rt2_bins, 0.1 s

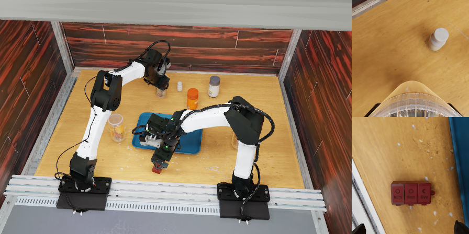R 108 13 81, 8 25 -97, 95 -30 0, 92. L 546 52 92, 50 -29 -81, -52 -85 -2, 64. Camera -606 -72 1093, 68 3 -73, 5 -100 1

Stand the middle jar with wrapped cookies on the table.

0 128 129 124 128 128 128 1 128 128 128 128 128 128 89
